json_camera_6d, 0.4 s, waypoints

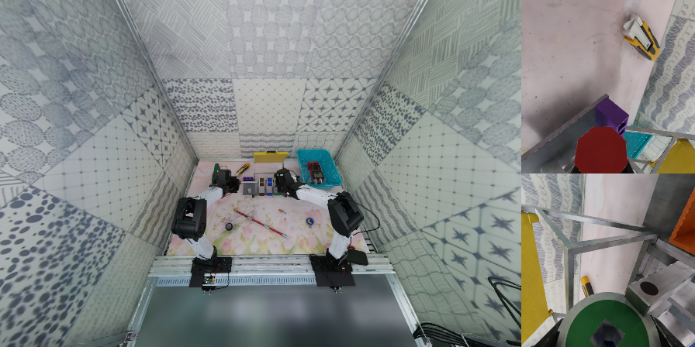R 112 37 944, -18 -21 96, 19 95 25, 63. L -147 60 966, 33 -9 94, -1 -100 -9, 18. Camera 887, 0 -63 -77
{"right": {"position": [0.112, 0.037, 0.944], "rotation": [0.966, -0.223, 0.132, 0.186, 0.951, 0.246], "gripper": 0.063}, "left": {"position": [-0.147, 0.060, 0.966], "rotation": [-0.945, -0.017, 0.326, -0.014, -0.996, -0.094], "gripper": 0.018}}

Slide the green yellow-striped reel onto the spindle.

{"right": {"position": [0.111, 0.039, 0.952], "rotation": [0.963, -0.161, 0.216, 0.100, 0.958, 0.270], "gripper": 0.023}, "left": {"position": [-0.148, 0.060, 0.966], "rotation": [-0.945, -0.017, 0.326, -0.014, -0.995, -0.094], "gripper": 0.004}}
